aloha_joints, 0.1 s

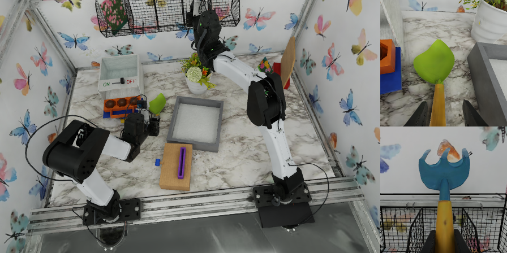R joints 27 134 121 29 27 -9, 623 -71 401, 96 -2 26, -2 -100 1, 23. L joints -26 97 23 45 -4 -13, 354 150 65, 82 -31 -47, -27 -95 15, 44. Camera -170 22 860, 51 -3 -86, -9 -100 -3
[-0.456, 1.696, 0.406, 0.786, -0.074, -0.223, 0.47, 0.476, 2.331, 2.114, 0.507, 0.470, -0.163, 0.24]

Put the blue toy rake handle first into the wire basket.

[-0.454, 1.604, 0.443, 0.690, -0.071, -0.226, 0.48, 0.456, 2.447, 2.314, 0.376, 0.428, -0.141, 0.00]
